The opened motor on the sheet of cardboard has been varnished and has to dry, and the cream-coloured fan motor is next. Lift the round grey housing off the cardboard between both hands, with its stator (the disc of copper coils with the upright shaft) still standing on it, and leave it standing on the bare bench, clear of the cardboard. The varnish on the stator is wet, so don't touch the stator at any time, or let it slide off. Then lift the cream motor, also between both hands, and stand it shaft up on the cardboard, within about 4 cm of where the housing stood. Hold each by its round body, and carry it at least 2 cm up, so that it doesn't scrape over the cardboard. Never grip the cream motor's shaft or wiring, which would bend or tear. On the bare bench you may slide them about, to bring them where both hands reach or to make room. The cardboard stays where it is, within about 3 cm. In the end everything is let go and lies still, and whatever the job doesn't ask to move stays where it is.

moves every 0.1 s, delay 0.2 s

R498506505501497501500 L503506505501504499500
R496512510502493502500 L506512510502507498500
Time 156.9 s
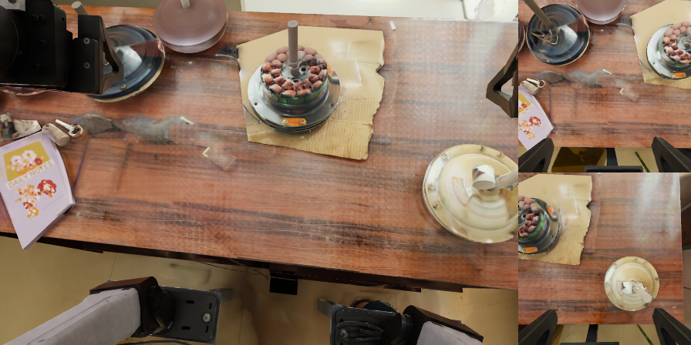C570 R570566296509587548599496488092 L446569305503590543600501491092

R491522519504487503500 L512522518503513496500
R487527527507481505500 L518526524506518494500
R487519526508483504500 L518519523507517494500
R487517529510481505500 L520518526509519493500
R487518533511480505500 L522519530510521492500
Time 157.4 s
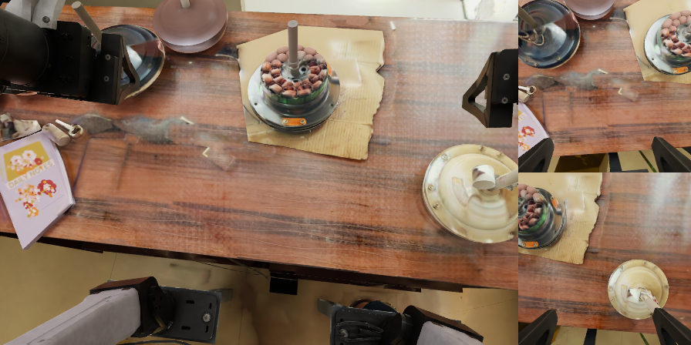C570 R567575300502588547600499498092 L448577308508591541598499482092

R488519528509482505500 L519518525508518492500
R487523529509481505500 L520521527508519492500
R486523531511480506500 L522521528510520492500
R488518527510482505500 L519518524509518492500
R487521529510481506500 L521521525509519492500
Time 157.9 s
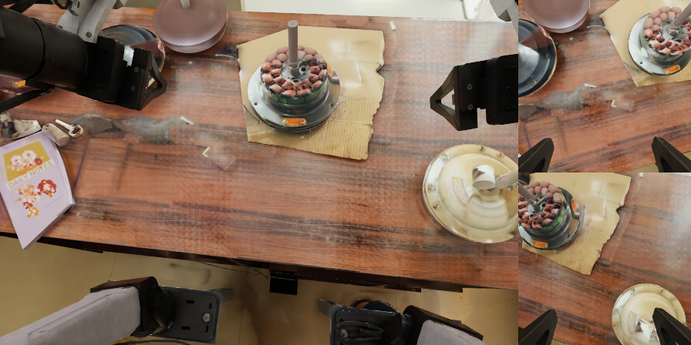C570 R563584308487585551598504518092 L453587316522588543593495463092

R486522530511480506500 L523521526510521491500
R487519525510483506500 L521518522509518492500
R486523525510482506500 L522521522509520491500
R484523527511480507500 L524522523510521491500
R485520524511482506500 L522519520509519491500
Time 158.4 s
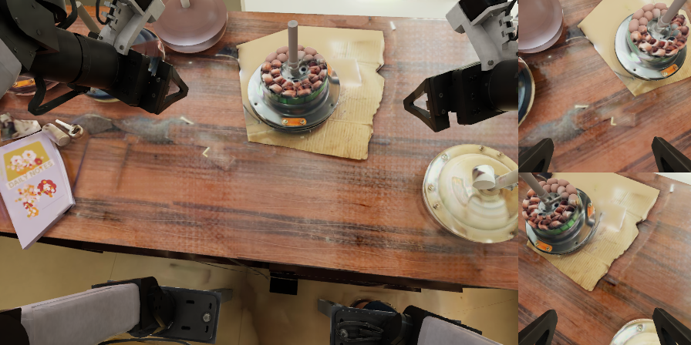C570 R560595316473581552593508537092 L458599324535584542584491446092

R483523524510481507500 L523523520509520491500
R481524524511479507500 L524523520510521490500
R482520521511481507500 L523519517509519490500
R482524521511481507500 L525523516509519490500
R479524521512480508500 L527524516510521490500
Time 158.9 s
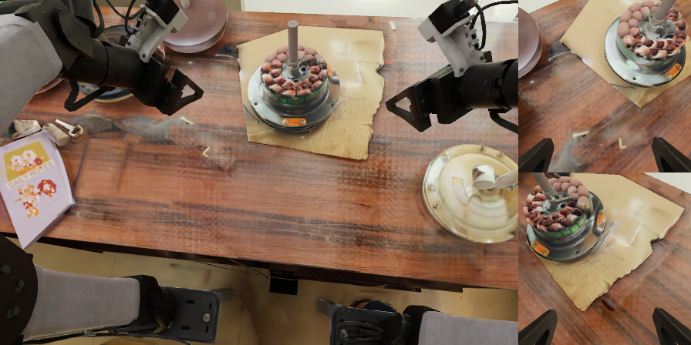C570 R557606324459575551584509554092 L463610333548578539571491430092

R480520519511481508500 L526520514509519490500
R477524519510480508500 L527524514508520490500
R475523521512479508500 L528523516510521489500
R477516521512481507500 L526517515510519490500
R476516524513481508500 L527516517511519489500
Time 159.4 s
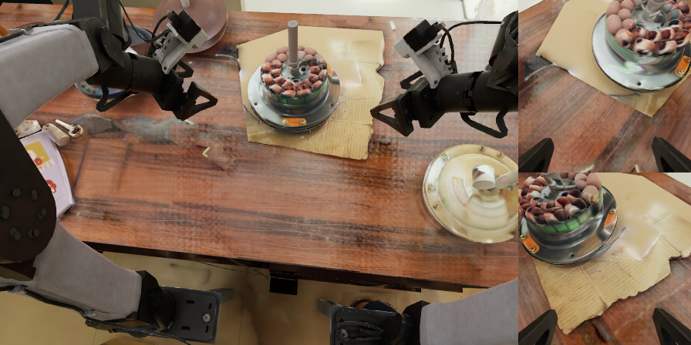C570 R553619330445570547572510569092 L469622339560573533556491418092

R477512524514481509500 L527511518512518488500
R477512524514482509500 L527511519511518488500
R479509517511485509500 L524509513509515489500
R481506513510487508500 L521506509507513489500
R483502512509488508500 L519503506506512490500
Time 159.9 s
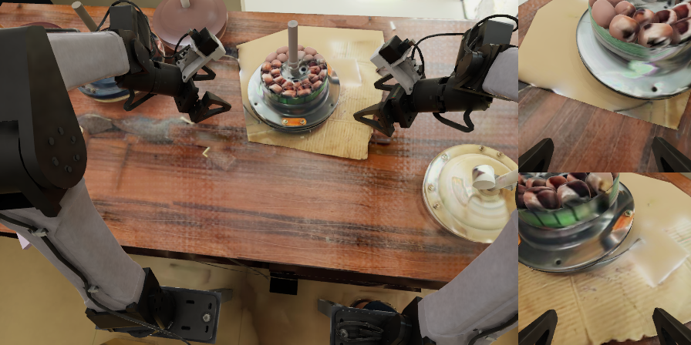C570 R548631337434563540557508582092 L476634345570567526539494408092

R484502511508489508500 L517502506505511490500
R485502509506491507500 L516502504504510491500
R485502505505492507500 L516502501503508491500
R486500504504493507500 L515500500502507492500
R487500505505493507500 L514500501502507492500
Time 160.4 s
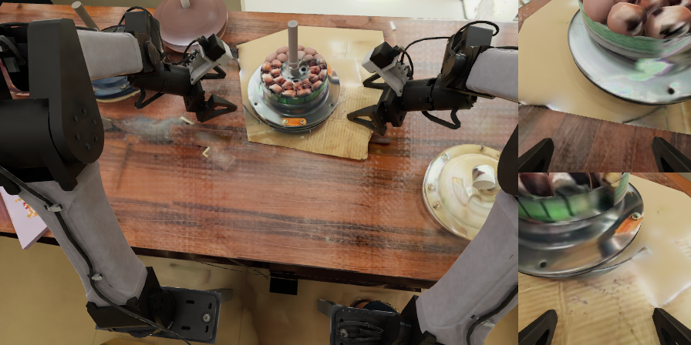C570 R545636340428558538549504587092 L479639348575562522530499404092

R488501506505493506500 L512500502503507493500
R488501506505493506500 L511501503503507493500
R488499505504494505500 L511499500502506493500
R489497503503495506500 L511497499501505493500
R490495502502496506500 L510495498500504494500
